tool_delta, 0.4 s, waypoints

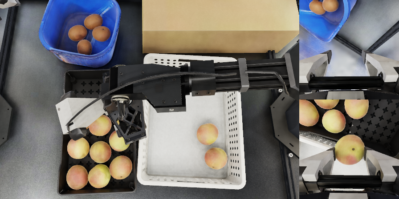R -46 568 127, -4 100 0, -35 -1 94, 50. L -330 508 368, 24 87 44, -84 41 -35, 61. Camera 691, 2 96 28, 100 -2 0

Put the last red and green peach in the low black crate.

R506525542501496532493 L500500500500500500499
